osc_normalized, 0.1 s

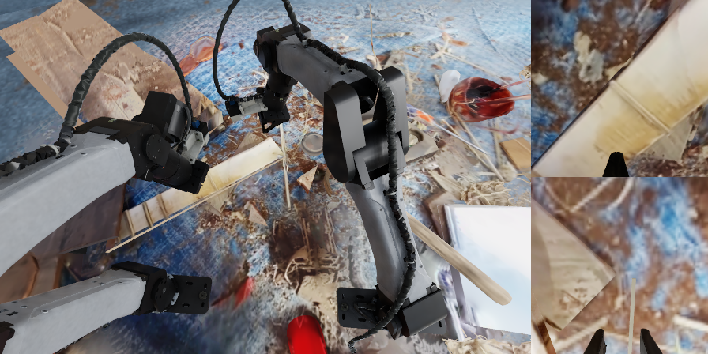R 424 44 14, -11 26 -96, 95 30 -3, 26. L 237 191 60, 16 -4 -99, -25 -97 0, 0. Camera 51 -4 567, 37 6 -93, 7 -100 -4

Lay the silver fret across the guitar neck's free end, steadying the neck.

[-0.006, -0.003, 0.004, -0.003, 0.007, 0.003, 0.54, 0.002, 0.002, -0.023, -0.011, 0.000, 0.000, 1.00]
